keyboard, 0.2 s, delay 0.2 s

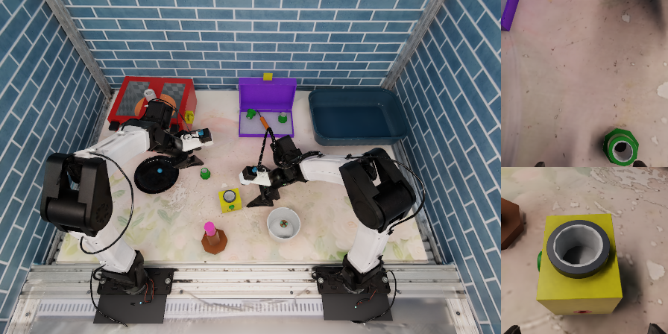R -1 780 369, -80 57 -18, -21 2 98, 75. L -161 739 483, 56 80 22, 20 13 -97, 52. Camera 833, 1 86 51, 100 -1 0

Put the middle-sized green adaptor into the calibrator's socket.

R> a1 L> r1 w1
